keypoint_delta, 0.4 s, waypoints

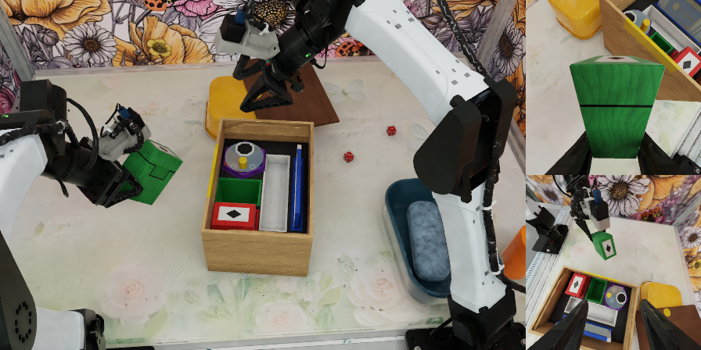R -31 528 586, -73 68 -9, -19 -7 98, 69. L -229 653 495, 43 83 36, 68 -4 -73, 48. Camera 813, 0 79 61, 100 0 0

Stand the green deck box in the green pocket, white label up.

R481497492502476467462456461 L526459511513460550583448494
